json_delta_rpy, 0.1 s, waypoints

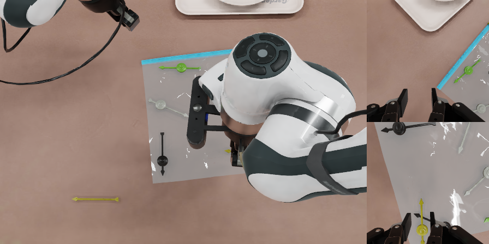R 256 -80 57, -1 0 -100, 100 -6 -1, 33. L 501 157 126, 20 -17 -97, -65 -76 0, 40. Camera -1 0 865, 35 3 -94, 3 -100 -2

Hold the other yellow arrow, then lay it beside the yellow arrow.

{"right": {"position": {"x": 0.0, "y": 11.9, "z": -23.0}, "rotation": {"roll": 0.1, "pitch": -0.3, "yaw": 0.8}}, "left": {"position": {"x": 0.2, "y": -0.2, "z": 0.1}, "rotation": {"roll": 0.0, "pitch": -0.1, "yaw": 0.0}, "grip": 0.44}}
